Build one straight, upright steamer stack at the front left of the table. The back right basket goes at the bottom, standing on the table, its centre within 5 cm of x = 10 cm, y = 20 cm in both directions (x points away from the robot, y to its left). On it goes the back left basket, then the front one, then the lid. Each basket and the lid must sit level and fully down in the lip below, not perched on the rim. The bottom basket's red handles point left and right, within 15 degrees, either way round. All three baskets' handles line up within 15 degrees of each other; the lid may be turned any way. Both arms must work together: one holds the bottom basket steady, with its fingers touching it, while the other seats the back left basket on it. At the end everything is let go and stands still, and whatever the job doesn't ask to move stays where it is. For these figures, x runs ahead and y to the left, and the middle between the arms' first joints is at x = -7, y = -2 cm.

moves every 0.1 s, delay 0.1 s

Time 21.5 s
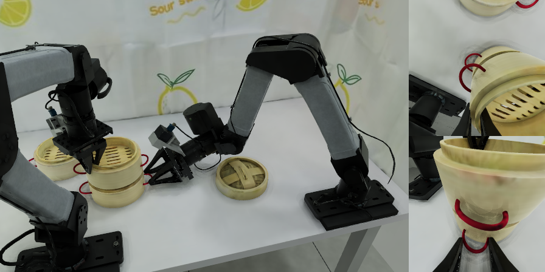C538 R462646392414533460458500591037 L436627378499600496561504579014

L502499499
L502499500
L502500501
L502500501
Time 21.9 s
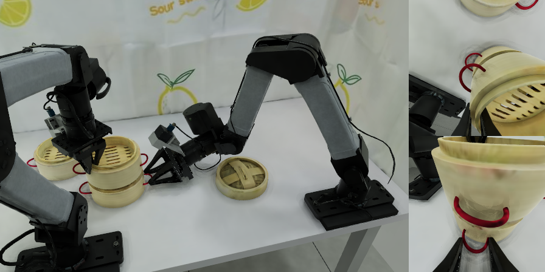C538 R462646392414533460458500591037 L436627377499600498561502579014

hold
hold
hold
hold
hold
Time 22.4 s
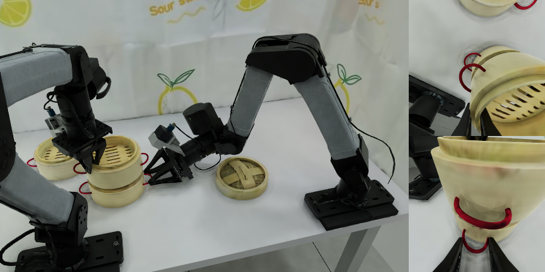C538 R462646392414533460458500591037 L436627378499600498561502580014

hold
L499502500
L499503500
L499505500
L499506500
L499506500
L499504501
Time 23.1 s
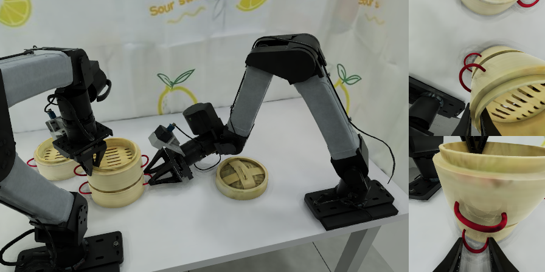C538 R462646392414533460458500591037 L436629377499600498561502580014

L499502501
hold
L500502501
L500504501
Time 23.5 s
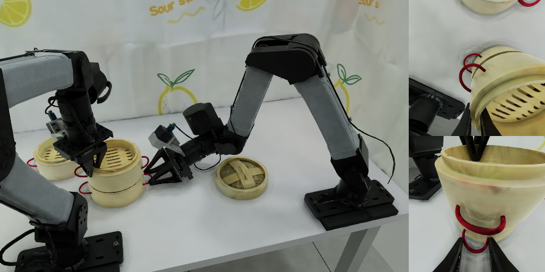C538 R462646392414533460458500591037 L436629377499600498561502580014

L499506500
L499508500
L499506501
L500503502
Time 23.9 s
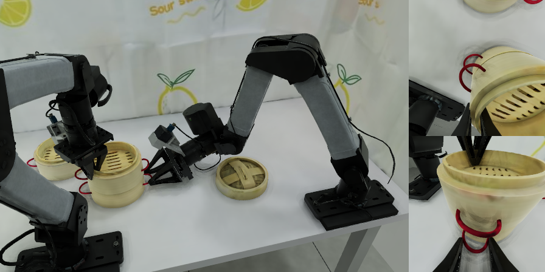C538 R462646392414533460458500591037 L436631377499600498561502580014

L500501502
hold
L499499501499501501533
L499497501499501501533
L499497501499501500525
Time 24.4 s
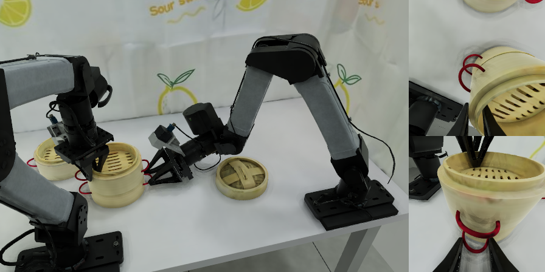C538 R462646392414533460458500591037 L436632377500600498561502580033

L499497500
L499496501
L500497501
L500497500
L499497501
L499497500
L499498500
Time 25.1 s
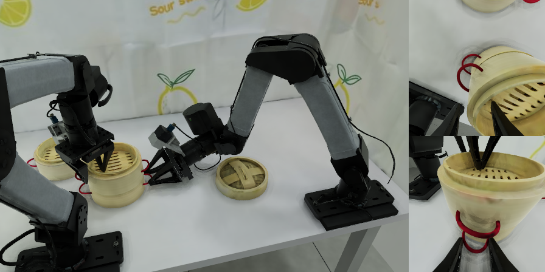C538 R462646392414533460458500591037 L436631378500600498561502579045

hold
hold
hold
hold
